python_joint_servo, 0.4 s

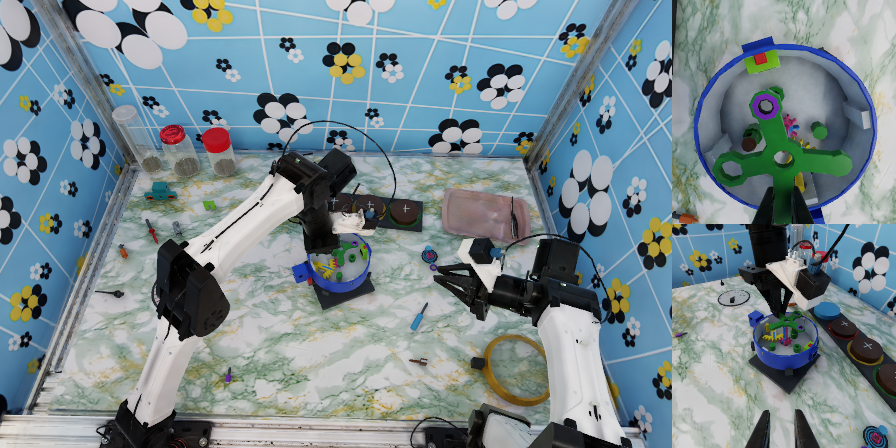R joints -18 64 47 -48 -69 -64, 256 -222 215, 44 84 -33, 89 -46 0, 15. L joints -39 131 133 -83 7 41, 354 -8 140, 3 -17 -98, -99 -15 0, 11. Camera -93 -31 884, 56 1 -83, 2 -100 1
right.servo_j([-0.306, 1.124, 0.823, -0.831, -1.201, -1.109])
right.gripper.move(0.015)
left.servo_j([-0.688, 2.287, 2.319, -1.453, 0.114, 0.723])
left.gripper.move(0.011)

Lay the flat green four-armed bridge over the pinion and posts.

right.gripper.move(0.014)
left.servo_j([-0.687, 2.260, 2.226, -1.391, 0.112, 0.722])
left.gripper.move(0.000)
